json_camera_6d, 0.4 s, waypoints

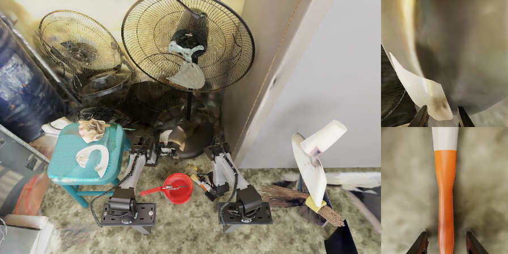R 125 406 1363, -15 40 91, 71 -60 38, 44. L -188 122 1475, 18 -29 94, -12 94 32, 34. Camera 1386, 1 -52 -85
{"right": {"position": [0.125, 0.406, 1.363], "rotation": [-0.690, -0.698, 0.189, 0.707, -0.596, 0.380], "gripper": 0.044}, "left": {"position": [-0.188, 0.122, 1.475], "rotation": [0.976, 0.168, -0.139, -0.117, 0.941, 0.317], "gripper": 0.034}}

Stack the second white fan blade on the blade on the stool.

{"right": {"position": [0.125, 0.409, 1.364], "rotation": [-0.682, -0.706, 0.192, 0.713, -0.585, 0.385], "gripper": 0.024}, "left": {"position": [-0.185, 0.122, 1.477], "rotation": [0.974, 0.173, -0.145, -0.122, 0.944, 0.306], "gripper": 0.015}}
